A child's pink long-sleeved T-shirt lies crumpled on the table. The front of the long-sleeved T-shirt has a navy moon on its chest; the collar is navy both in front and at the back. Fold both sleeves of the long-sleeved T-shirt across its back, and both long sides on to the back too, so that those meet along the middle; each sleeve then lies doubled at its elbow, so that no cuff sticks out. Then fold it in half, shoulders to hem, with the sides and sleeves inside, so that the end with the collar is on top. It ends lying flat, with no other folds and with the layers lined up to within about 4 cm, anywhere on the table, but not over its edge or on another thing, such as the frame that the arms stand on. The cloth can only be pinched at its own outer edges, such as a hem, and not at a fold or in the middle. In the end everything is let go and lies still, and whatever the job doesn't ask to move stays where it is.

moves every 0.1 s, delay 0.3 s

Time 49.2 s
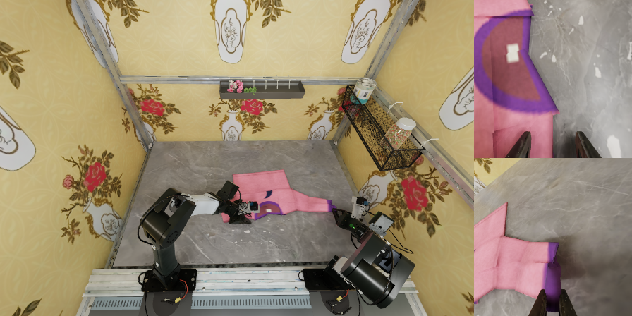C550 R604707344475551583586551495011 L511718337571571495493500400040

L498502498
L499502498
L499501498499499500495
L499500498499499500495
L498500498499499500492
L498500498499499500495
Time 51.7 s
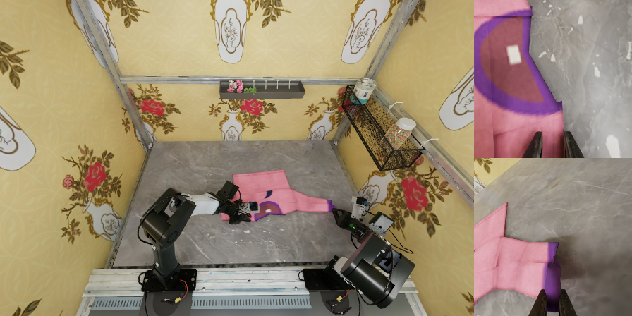C550 R604707344475551583586551495011 L511718337570571495493499400019

L499500499500499501489
L499500500500499501489
hold
hold
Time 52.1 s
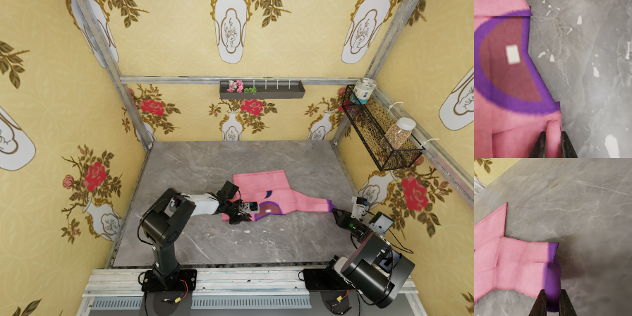C550 R604707344475551583586551495011 L511718337571571495493499400012

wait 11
R500500500500500500530 L495498500500500501490
R500500500500500500530 L491496500500501501490
R500500500500500500522 L483494500500503501490
L477491500501505500490
L470490501501507499490
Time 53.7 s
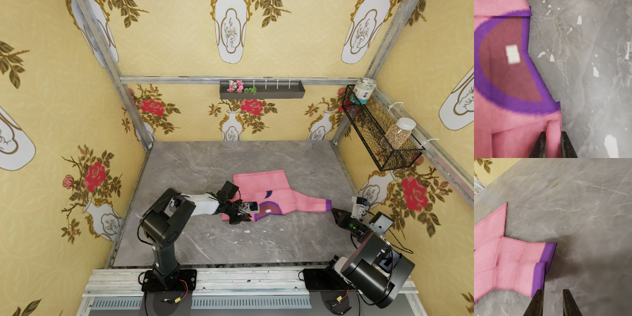C550 R604707344475551583586551495028 L510718337570571494493499400012

L466490500502509499490
R505499499499500495500 L468490499502511498490
R509498499498500490500 L471490498503511497490
R510489499497500483500 L480490499504510497490
